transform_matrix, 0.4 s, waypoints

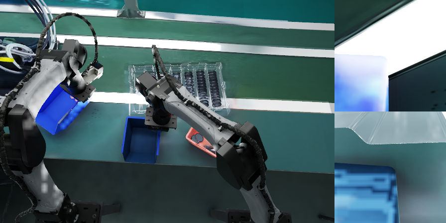R 284 34 60, -18 14 -97, -2 -99 -13, 15. L 395 314 66, 4 9 -99, -51 -86 -10, 15. Camera 55 -9 803, 38 2 -93, 5 -100 0
right matrix: 0.984 -0.019 -0.179 0.284 0.006 -0.991 0.135 0.034 -0.180 -0.134 -0.974 0.060; gripper: 0.015
left matrix: 0.861 -0.507 0.041 0.395 -0.509 -0.856 0.093 0.314 -0.012 -0.101 -0.995 0.066; gripper: 0.015

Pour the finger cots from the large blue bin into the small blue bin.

right matrix: 0.984 -0.019 -0.179 0.283 0.006 -0.991 0.136 0.033 -0.180 -0.135 -0.974 0.053; gripper: 0.039
left matrix: 0.860 -0.509 0.044 0.396 -0.510 -0.854 0.101 0.315 -0.014 -0.109 -0.994 0.066; gripper: 0.000
